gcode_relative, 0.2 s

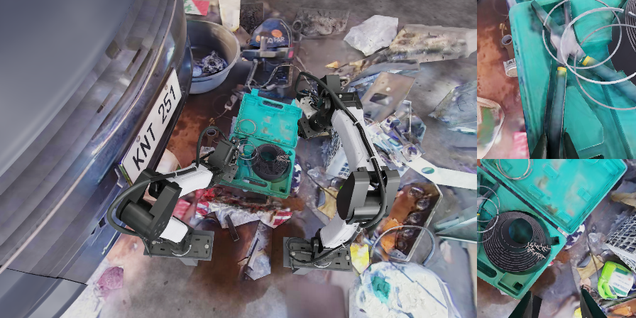R 365 -159 519, 31 19 -93, 50 -87 -1, 40. L 295 104 365, 57 -13 -81, -37 -92 -11, 13. Camera -186 33 1276, 49 3 -87, 8 -100 1

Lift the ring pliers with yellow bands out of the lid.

T1 G91 G1 X-1.0 Y2.2 Z-0.2 A0.3 B0.1 C-0.1 S39.7
T2 G91 G1 X3.1 Y-1.8 Z19.6 A-0.3 B-0.1 C0.2 S0.0
